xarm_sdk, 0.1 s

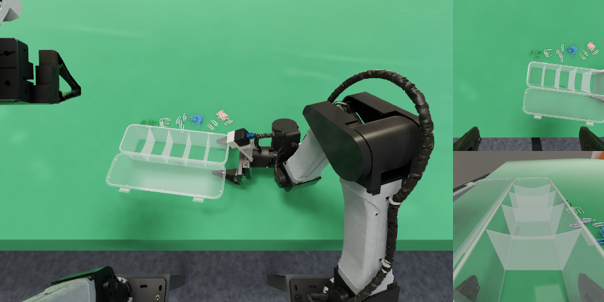R 322 24 25, 9 98 -18, 100 -10 -1, 93. L 282 274 322, 49 -1 -87, 1 -100 2, 93. Camera 54 7 568, 46 -1 -89, 0 -100 1
right.set_servo_cartesian([321.8, 24.3, 24.5, -175.3, -79.9, 79.8])
right.set_gripper_position(845)
left.set_servo_cartesian([281.8, 273.6, 322.2, 179.0, -29.1, 0.9])
left.set_gripper_position(850)

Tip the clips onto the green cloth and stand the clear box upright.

right.set_servo_cartesian([320.2, -6.9, 28.8, -174.3, -78.7, 74.2])
right.set_gripper_position(850)
left.set_servo_cartesian([281.8, 273.5, 322.3, 179.0, -29.1, 0.9])
